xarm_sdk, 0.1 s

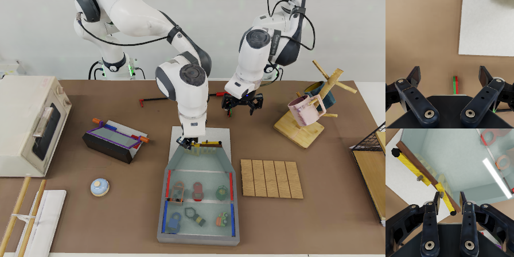R 579 1 112, -1 1 -100, 75 -66 -1, 35. L 449 189 124, 0 1 -100, -1 -100 -1, 88. Camera 1060 -9 886, -58 1 -82, 1 100 1
right.set_servo_cartesian([579.1, 1.2, 111.7, -179.5, 0.1, 49.0])
right.set_gripper_position(344)
left.set_servo_cartesian([449.5, 189.3, 124.1, -179.7, -0.3, -0.5])
left.set_gripper_position(850)

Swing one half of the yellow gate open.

right.set_servo_cartesian([601.3, -10.7, 103.9, -180.1, 0.1, 35.5])
right.set_gripper_position(342)
left.set_servo_cartesian([474.4, 188.5, 139.2, -180.1, -0.4, -14.5])
